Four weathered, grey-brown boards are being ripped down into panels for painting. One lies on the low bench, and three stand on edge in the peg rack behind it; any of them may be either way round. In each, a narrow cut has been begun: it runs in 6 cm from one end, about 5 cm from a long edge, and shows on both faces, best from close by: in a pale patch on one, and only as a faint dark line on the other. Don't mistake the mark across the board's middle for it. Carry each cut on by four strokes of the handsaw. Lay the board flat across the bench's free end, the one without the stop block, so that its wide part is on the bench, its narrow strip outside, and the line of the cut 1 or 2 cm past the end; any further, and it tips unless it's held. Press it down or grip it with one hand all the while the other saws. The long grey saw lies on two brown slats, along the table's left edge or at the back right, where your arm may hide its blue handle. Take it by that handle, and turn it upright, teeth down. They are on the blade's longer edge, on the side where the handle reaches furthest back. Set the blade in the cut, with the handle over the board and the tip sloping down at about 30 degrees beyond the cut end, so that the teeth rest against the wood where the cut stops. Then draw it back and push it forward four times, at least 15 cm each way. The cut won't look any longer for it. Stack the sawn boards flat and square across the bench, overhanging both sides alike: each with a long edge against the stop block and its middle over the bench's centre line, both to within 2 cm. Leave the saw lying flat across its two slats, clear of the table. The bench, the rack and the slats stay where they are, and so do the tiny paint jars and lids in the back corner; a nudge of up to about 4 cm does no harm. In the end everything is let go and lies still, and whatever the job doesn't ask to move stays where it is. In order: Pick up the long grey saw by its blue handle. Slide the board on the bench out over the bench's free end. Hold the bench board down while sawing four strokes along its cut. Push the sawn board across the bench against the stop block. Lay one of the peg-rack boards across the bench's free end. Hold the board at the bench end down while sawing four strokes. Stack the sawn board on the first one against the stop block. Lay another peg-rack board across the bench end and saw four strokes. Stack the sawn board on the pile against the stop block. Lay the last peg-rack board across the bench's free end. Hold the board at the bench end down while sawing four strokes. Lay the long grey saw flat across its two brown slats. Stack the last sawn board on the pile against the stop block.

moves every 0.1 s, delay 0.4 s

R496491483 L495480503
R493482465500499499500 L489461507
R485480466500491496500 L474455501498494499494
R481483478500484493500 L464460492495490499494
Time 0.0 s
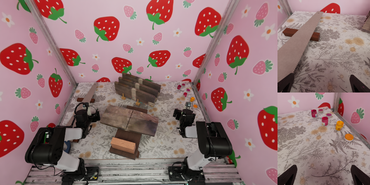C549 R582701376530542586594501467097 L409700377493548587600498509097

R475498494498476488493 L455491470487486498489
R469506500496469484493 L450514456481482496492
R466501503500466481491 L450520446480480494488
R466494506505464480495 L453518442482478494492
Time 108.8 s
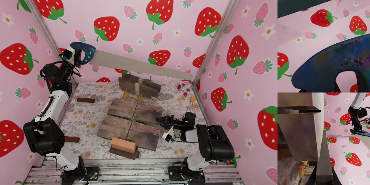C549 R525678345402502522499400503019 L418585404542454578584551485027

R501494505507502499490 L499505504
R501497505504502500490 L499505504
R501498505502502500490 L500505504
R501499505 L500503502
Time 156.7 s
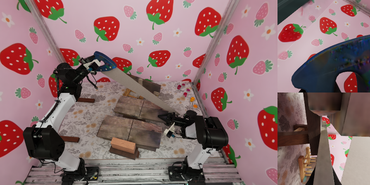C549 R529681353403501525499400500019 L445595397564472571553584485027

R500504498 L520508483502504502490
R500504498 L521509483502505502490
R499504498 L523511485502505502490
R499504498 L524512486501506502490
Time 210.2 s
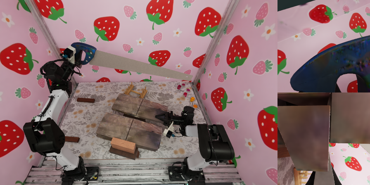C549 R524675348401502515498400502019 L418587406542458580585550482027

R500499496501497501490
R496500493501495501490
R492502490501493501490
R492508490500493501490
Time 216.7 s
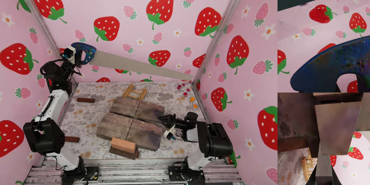C549 R529680349404502528500400508019 L418587406542458580585550482027

R505484505513499498490
R504484505513499498490
R504485504513499498490
R503486503513500498490
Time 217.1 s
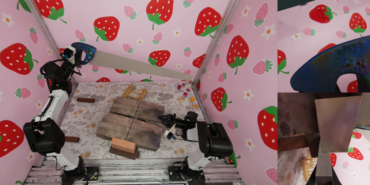C549 R529680349404502527500400507019 L418587406542458580585550482027

R501487501512499499490
R500489499510499499490
R499491498508499499490
R499494498505499499490
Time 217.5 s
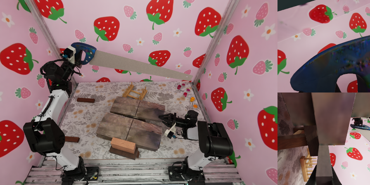C549 R530679350404502527500400505019 L418587406542458580585550482027

R498495497504498500490
R498495497504498500490
R498496497
R498500497
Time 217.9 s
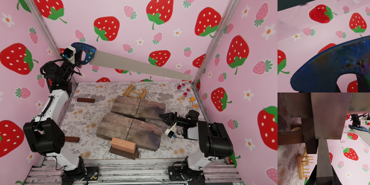C549 R531677351404501528499400500020 L418587406542458580585550482027

R499502499
R500503501497501500490
R500504503497502500490
R501504504497503500490
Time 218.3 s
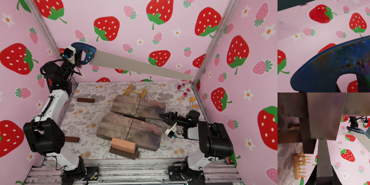C549 R531675351404500527498400494020 L418587406542458580585550482027

R501503504497503500490
R501503504498503500490
R500502503
hold
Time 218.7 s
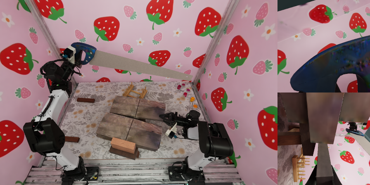C549 R531675350403500524499400494020 L418587406542458580585550482027

hold
R499500497
R499499496
R499499496
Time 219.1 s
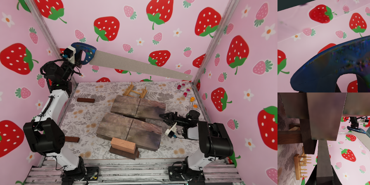C549 R531676351404500528499400496020 L418587406542458580585550482027

R499499496
R499503496499498500490 L500500502500501506490
R499507495 L501499504501503511490
R499511495497499501490 L502498506502504517490
R499514495495499501490 L501501509501505519490
R499517495493499501490 L503509512499504519490
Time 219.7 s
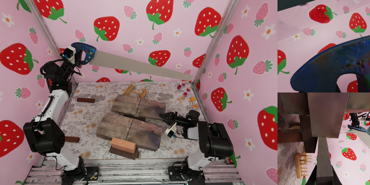C549 R531676352404501529498400497020 L418587406542458580585550482027

R500518496493499501490 L507515513497504518490
R500516497494500501490 L512515510497504516490
R500515497494500501490 L514512507498503515490
R500515497493500501490 L518508503499502513490
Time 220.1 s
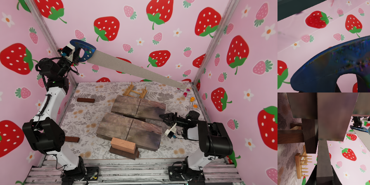C549 R531678351404501528498400497020 L419581405550459576576562483027

R500515497492500501490 L521506502499501512490
R500518497492500501490 L525505501499501511490
R500520497492500501490 L527503499500501511490
R500519497492500501490 L525499496501500511490
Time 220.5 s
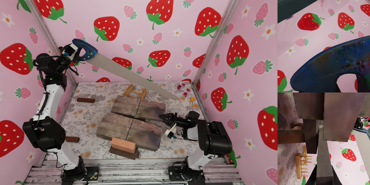C549 R531678351404500528498400495020 L421581405558466574566573482027

R500517496492500501490 L523496494502499511490
R499516497491501501490 L515496495502499508490
R499516497491501501490 L507496496502498505490
R499516496491501501490 L501497497501498503490
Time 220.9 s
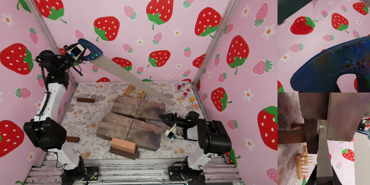C549 R531679351404500528498400495020 L429581405562471573558580482027

R500516497491501501490 L499495497501498502490
R500514497492500501490 L499494496
R500510499494500501490 L499494496
R500507500495501501490 L500493496
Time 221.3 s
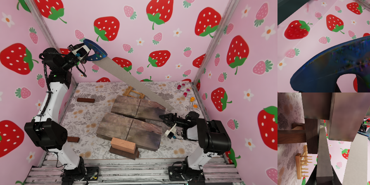C549 R531679351404500528498400495020 L434582404565475572552583482027

R500505500496501501490 L500494496
R500505500496501500490 L500494496
R500505500497501500490 L500496496
R500505500496501500490 L500498498
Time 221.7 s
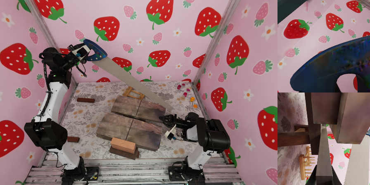C549 R531681350404501527499400499019 L434582405564476573551584482027

R500505500497501500490
R500505500497501500490
R500505500497501500490 L500502501
R500505500497501500490 L500502501
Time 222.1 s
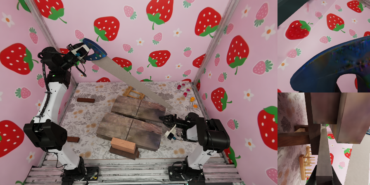C549 R531681350404501527499400499019 L434580403564475573551584484027

R500505500497501500490 L501502501
R500505500497501500490 L501502501
R500505500497501500490 L501502501
R500505500497501500490 L500502501
R500505500497501500490 L500502501
R500505500497501500490
R500505500497501500490 L500508501
R500505500497501500490 L501515501
R500505500497501500490 L501521501
R500505500497501500490 L501521500
R500505500497501500490 L503516497
R500505500497501500490 L505511493504500501490
